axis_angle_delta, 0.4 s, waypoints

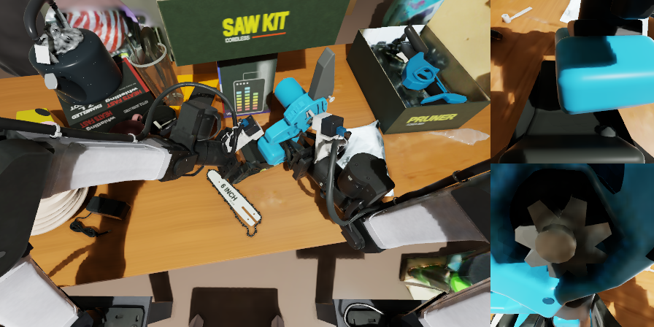R 373 -103 134, 85 52 -6, 51 -85 -15, 39. L 366 -9 55, 29 -74 -60, -92 -38 2, 80. Camera 62 -3 556, 49 1 -87, 1 -100 -1

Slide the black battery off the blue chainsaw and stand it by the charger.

right position: 2.9 -6.5 -0.2; rotation: -0.30 -0.10 -0.95 19.4; gripper: 0.0
left position: -2.6 6.1 0.1; rotation: 0.32 0.81 0.50 1.9; gripper: 4.1
